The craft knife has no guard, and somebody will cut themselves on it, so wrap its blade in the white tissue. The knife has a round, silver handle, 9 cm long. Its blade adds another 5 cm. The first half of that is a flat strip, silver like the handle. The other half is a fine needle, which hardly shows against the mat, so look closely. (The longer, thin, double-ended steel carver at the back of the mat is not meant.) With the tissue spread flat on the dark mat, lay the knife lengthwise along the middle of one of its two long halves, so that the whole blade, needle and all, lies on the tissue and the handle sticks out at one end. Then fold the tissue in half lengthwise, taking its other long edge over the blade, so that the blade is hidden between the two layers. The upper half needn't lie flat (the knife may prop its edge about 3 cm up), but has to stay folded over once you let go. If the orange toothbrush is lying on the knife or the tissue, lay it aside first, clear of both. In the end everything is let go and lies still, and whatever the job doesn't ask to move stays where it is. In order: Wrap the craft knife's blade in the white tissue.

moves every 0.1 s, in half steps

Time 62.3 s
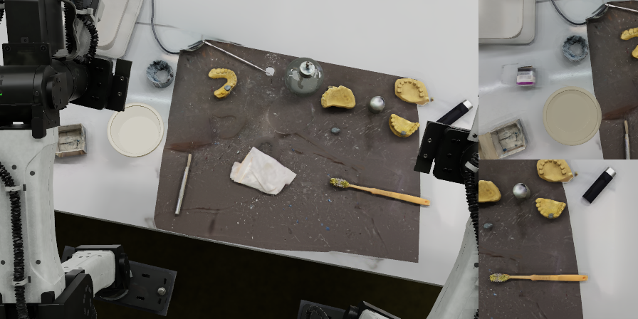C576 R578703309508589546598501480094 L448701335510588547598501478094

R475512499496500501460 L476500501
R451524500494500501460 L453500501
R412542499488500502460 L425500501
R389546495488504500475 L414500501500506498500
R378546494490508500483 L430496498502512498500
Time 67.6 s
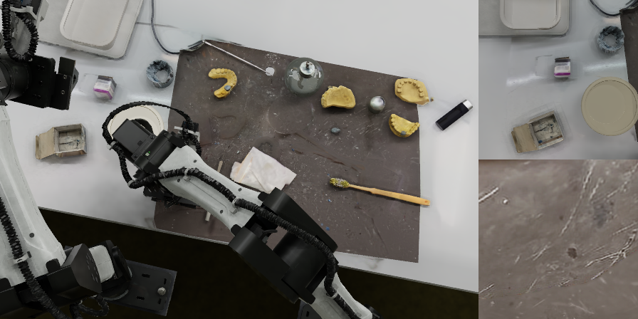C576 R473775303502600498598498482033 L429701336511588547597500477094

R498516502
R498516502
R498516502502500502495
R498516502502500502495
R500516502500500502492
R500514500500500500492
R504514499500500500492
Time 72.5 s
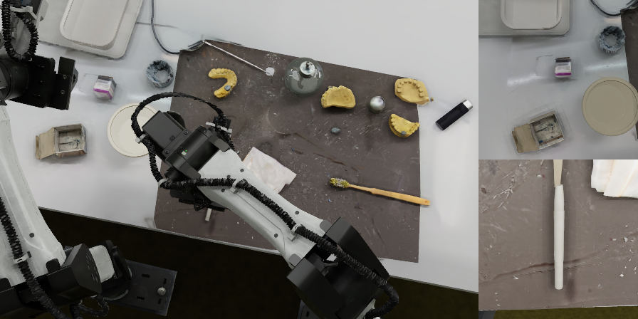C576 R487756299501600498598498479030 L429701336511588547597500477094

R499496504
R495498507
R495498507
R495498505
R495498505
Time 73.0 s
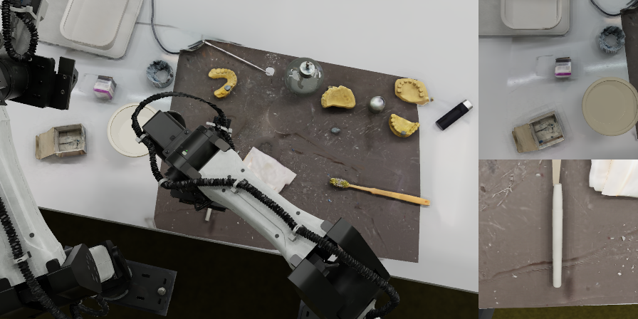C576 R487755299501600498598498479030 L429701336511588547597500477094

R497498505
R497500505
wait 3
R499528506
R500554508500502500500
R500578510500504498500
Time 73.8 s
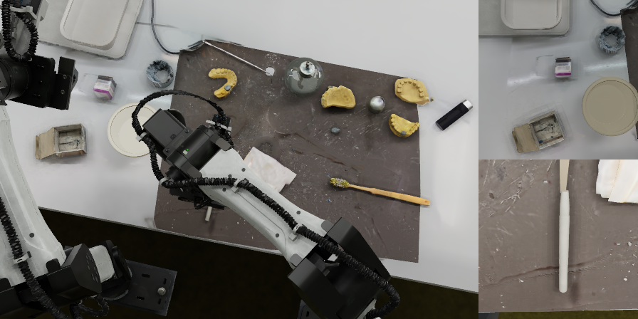C576 R487756300500600499598500479030 L429701336511588547597500477094

R504592507
R502590508
R499570506
R499560506
R499556504
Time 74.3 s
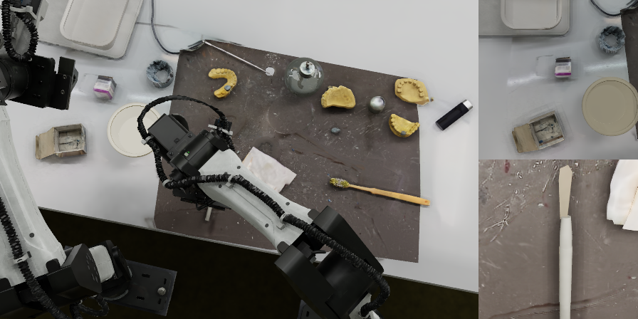C576 R487766302499600499598500478030 L429701336511588547597500477094

R504560499
R507560496
R507550495
R507546496
R507546496
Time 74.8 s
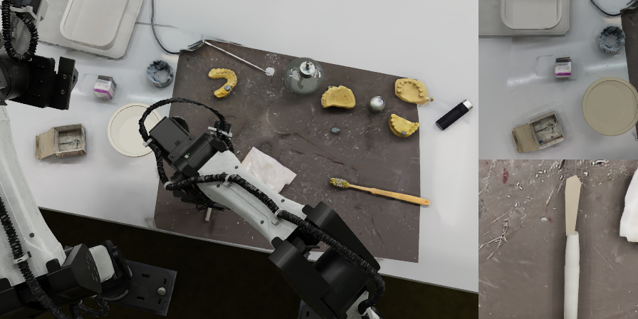C576 R486770302499600500597501478030 L429701336511588547597500477094

R509546494
R509550492497502495500
R511550492497502495500
R511546492497502495500
R509542492497500495500
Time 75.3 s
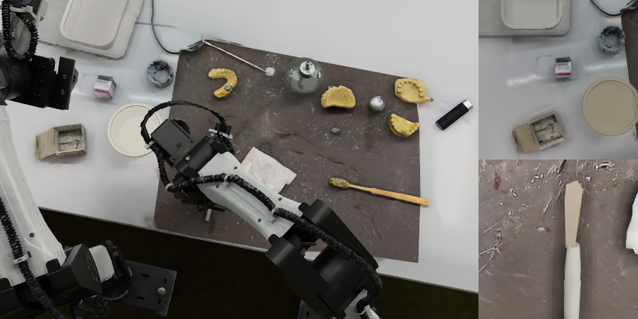C576 R486772302499600500597501478030 L429701336511588547597500477094

R509536492497500495500
R509534492497500495500
R511534492495500493500
R513534491495500493495
R511530492495500495495
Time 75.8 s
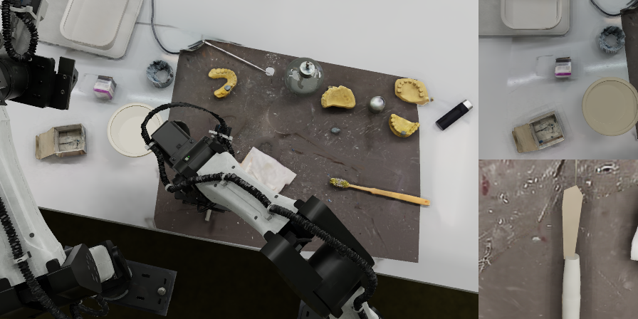C576 R487775302500600499597500478028 L429701336511588547597500477094

R507518495497502496495
R505510497500502498492
R505510497500500498495
R505510495500500498492
R505510495498500498492
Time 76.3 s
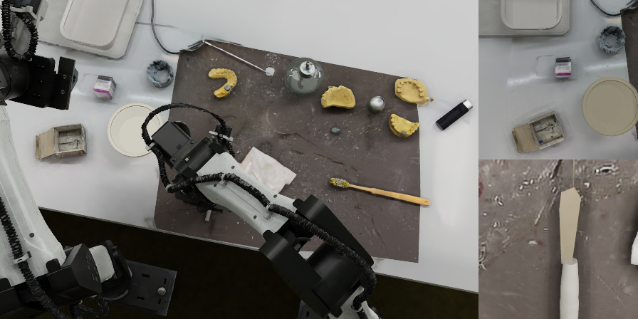C576 R487775302500600499597500478018 L429701336511588547597500477094

R505510495498500498492
R505510495498500498493
R505510495498500498494
R505510493498500498495
R505510493498500498495
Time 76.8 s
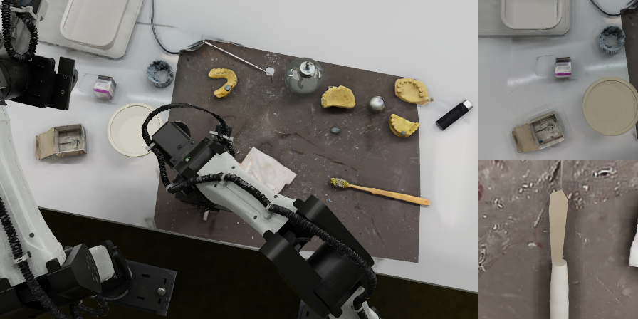C576 R487775302500600500597500478008 L429701336511588547597500477094

R505510493498500498495
R505510493498500498495
R505510493498500498495
R505510493498500498506
R505510493
R505510493
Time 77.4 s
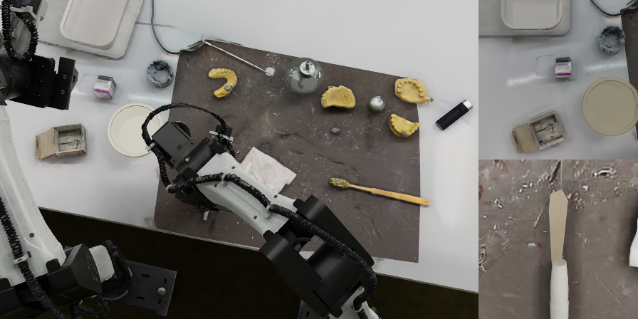C576 R487775302500600500597500478007 L429701336511588547597500478094

R505510493
R505510493
R505510493
R505510493
R505510493
R505510493
R505510493
R505510493
R505510493
R505510493
R505482493
R505456493
R520434498498480498500
R535414503498460498500
R550410515500436502500
R557410519503418505500
R561420519503406505500
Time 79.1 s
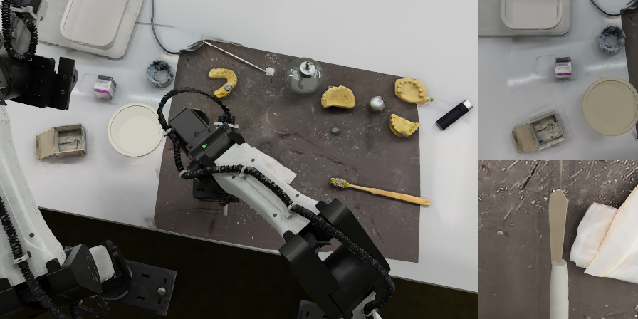C576 R495768305502600498600498504007 L429701336511588547597500478094

R564432512501398504500
R569442507500396500500
R570446502498394500500
R570446504500392502500
R568444505500392502500
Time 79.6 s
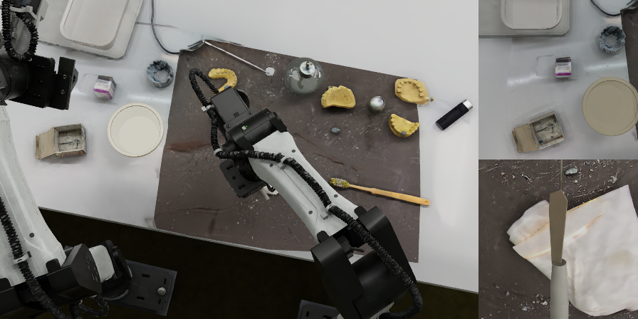C576 R509763309502600498582500557007 L429701336511588547597500478094

R566444503500396502500
R560446502501398504500
R549452499501412504500
R538454497501426504500
R521460492501448504500
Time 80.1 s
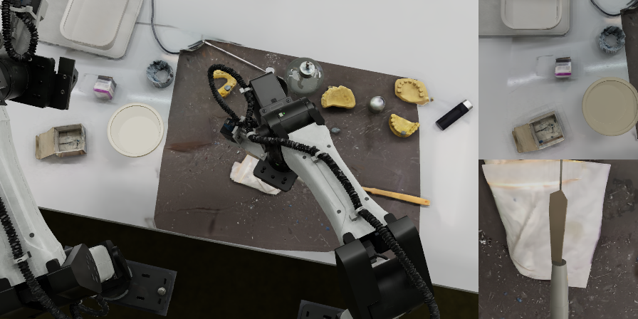C576 R519759312502600498545501589007 L429701336511588547597500478094

R510464488501466504500
R502466487501480504500
R500466490503488504500
R500466490503494505500
R498466490503496505500
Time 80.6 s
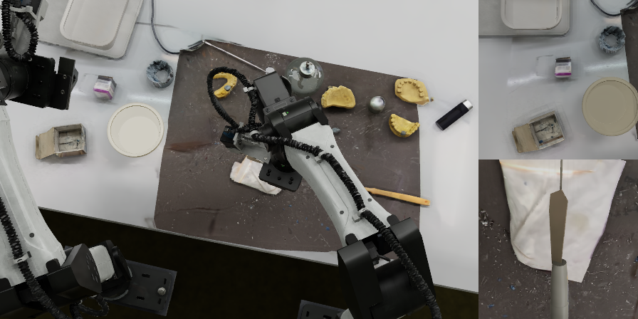C576 R520758311502600498535501594007 L429701336511588547597500478094

R498470492
R497480495
R496492499
R495496503
R493496505
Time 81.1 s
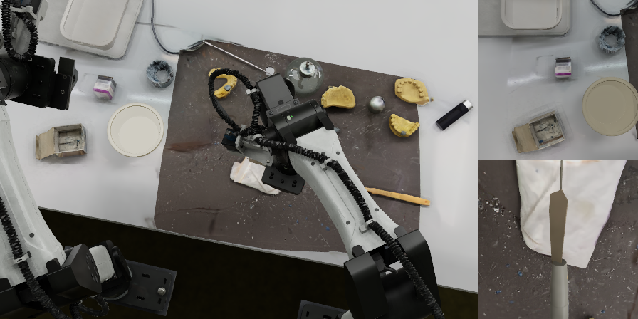C576 R521755310502600498534501594007 L429701336511588547597500478094

R493496505
R495498505
R495500503
R496500503
R496500503
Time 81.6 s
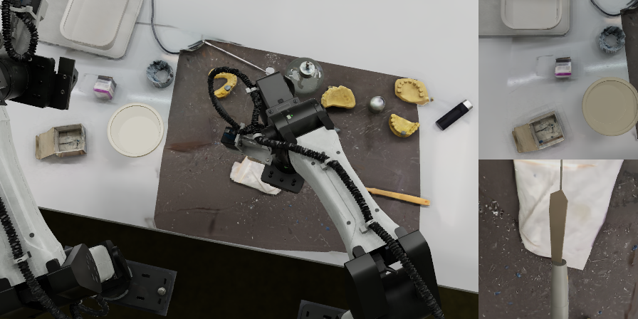C576 R520754310501600499534501594007 L429701336511588547597500478094

hold
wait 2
R511522492
R521542484500498500500
R532562475
R532566475
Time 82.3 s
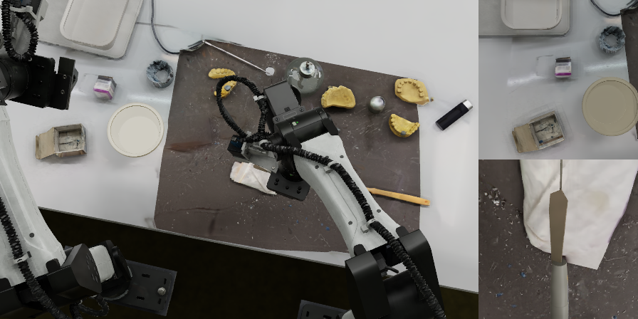C576 R524760307502600496535503594007 L429701336511588547597500478094

R522554487504494501500
R510546500509494502500
R503540505509494502500
R501538504507496503500
R503534504504498501500
